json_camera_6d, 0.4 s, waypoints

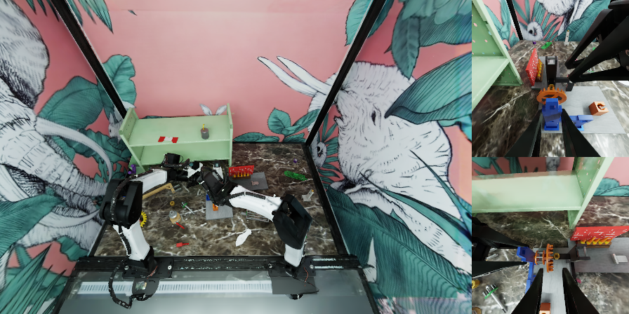R -91 113 859, -13 -20 97, 99 -4 12, 26. L -159 112 903, 90 17 40, 13 77 -62, 26. Camera 891, 2 -63 -77
{"right": {"position": [-0.091, 0.113, 0.859], "rotation": [-0.015, -0.979, -0.204, 0.992, -0.040, 0.120], "gripper": 0.026}, "left": {"position": [-0.159, 0.112, 0.903], "rotation": [0.413, -0.611, -0.675, 0.126, 0.772, -0.622], "gripper": 0.026}}

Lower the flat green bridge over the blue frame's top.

{"right": {"position": [-0.034, 0.105, 0.839], "rotation": [-0.019, -0.991, -0.132, 0.997, -0.028, 0.067], "gripper": 0.026}, "left": {"position": [-0.170, 0.110, 0.896], "rotation": [0.407, -0.615, -0.675, 0.124, 0.770, -0.626], "gripper": 0.036}}
